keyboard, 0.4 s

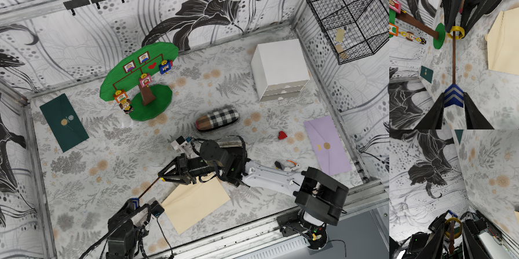R -92 930 127, -95 22 -22, 28 93 -24, 31. L -182 921 35, -2 71 70, 59 58 -57, 31. Camera 1112, 0 96 28, 100 0 0

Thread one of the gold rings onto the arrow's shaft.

R> a8 f1 s7 x31 L> x31
